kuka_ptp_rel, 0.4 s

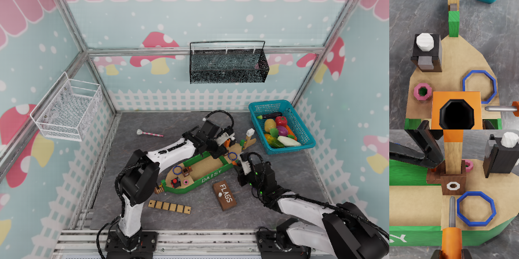R joints 27 69 15 27 -2 -1, 294 -150 99, 78 43 -46, 49 -87 1, 15. L joints -43 114 88 -21 13 14, 369 -85 139, 34 -61 -71, -88 -48 0, 41. Camera -118 47 886, 63 0 -78, 0 -100 0

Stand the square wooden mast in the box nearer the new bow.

R: GRIP(0.0)
L: PTP_REL {A1 -0.31, A2 1.79, A3 0.88, A4 1.15, A5 -0.31, A6 -0.28}
L: GRIP(39.7)
